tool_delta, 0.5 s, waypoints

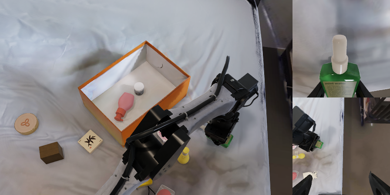R 370 492 229, 8 88 48, 99 -1 -15, 92. L 232 787 339, 15 98 -8, 55 -2 83, 45. Camera 815, 0 85 52, 100 0 0

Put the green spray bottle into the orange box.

R500500500500500500500 L569511333468505524477
